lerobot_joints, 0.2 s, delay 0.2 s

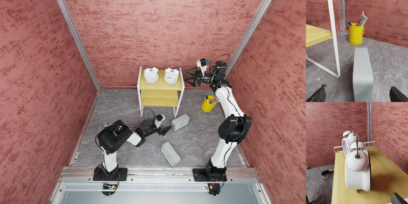R joints -2 111 112 -12 -79 -7, 469 -148 403, 21 98 -5, 97 -21 -7, 76. L joints -43 106 33 68 16 -1, 298 -48 131, 49 -87 -8, -87 -50 5, 79. Camera -138 66 881, 64 -2 -77, 0 -100 2
{"right_j1.pos": -2.0, "right_j2.pos": 110.5, "right_j3.pos": 112.0, "right_j4.pos": -11.6, "right_j5.pos": -79.0, "right_j6.pos": -6.6, "right_grip.pos": 84, "left_j1.pos": -42.8, "left_j2.pos": 105.8, "left_j3.pos": 33.5, "left_j4.pos": 68.1, "left_j5.pos": 16.5, "left_j6.pos": -1.3, "left_grip.pos": 87}

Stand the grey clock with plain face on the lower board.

{"right_j1.pos": -2.0, "right_j2.pos": 109.0, "right_j3.pos": 112.3, "right_j4.pos": -10.9, "right_j5.pos": -78.5, "right_j6.pos": -6.5, "right_grip.pos": 84, "left_j1.pos": -44.6, "left_j2.pos": 110.9, "left_j3.pos": 31.9, "left_j4.pos": 74.6, "left_j5.pos": 13.8, "left_j6.pos": -2.9, "left_grip.pos": 89}
